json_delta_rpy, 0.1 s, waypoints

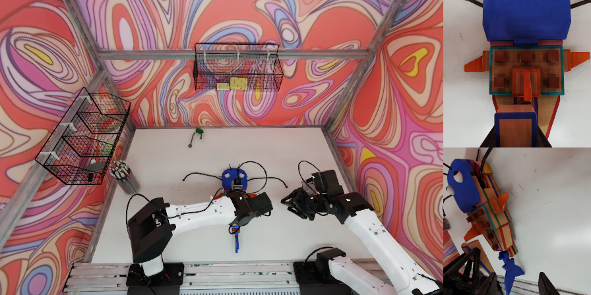R 200 -181 156, 32 52 -79, -41 -67 -61, 40. L 210 13 110, 50 5 -86, 0 -100 -5, 31. Camera -116 69 891, 63 -1 -78, -1 -100 0

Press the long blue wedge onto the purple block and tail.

{"right": {"position": {"x": -0.1, "y": 0.2, "z": 0.1}, "rotation": {"roll": 0.3, "pitch": -0.3, "yaw": -0.1}}, "left": {"position": {"x": 1.5, "y": -10.9, "z": -3.0}, "rotation": {"roll": -3.1, "pitch": 0.0, "yaw": -1.3}, "grip": 0.00}}
